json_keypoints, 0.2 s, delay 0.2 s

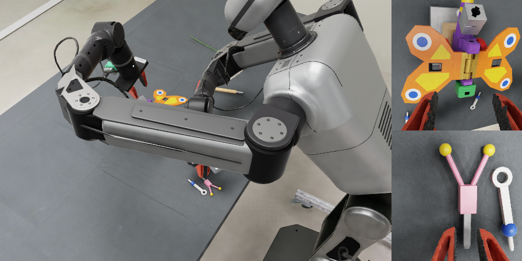R 218 84 27, -17 20 -96, 36 92 13, 17. L 456 42 228, -7 -30 -95, 0 -95 30, 41. Camera -115 694 983, 34 -58 -74, -86 -50 0
{"right": {"points": [238.5, 59.6, 143.1, 211.0, 66.9, 25.1, 224.4, 100.7, 29.7]}, "left": {"points": [464.3, 77.9, 342.6, 455.6, 13.1, 237.3, 455.8, 71.6, 219.2]}}

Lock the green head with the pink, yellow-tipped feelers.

{"right": {"points": [236.9, 61.2, 140.0, 209.6, 68.6, 21.9, 223.1, 102.6, 26.7]}, "left": {"points": [464.4, 77.9, 342.7, 455.7, 12.8, 237.6, 455.9, 72.0, 219.1]}}
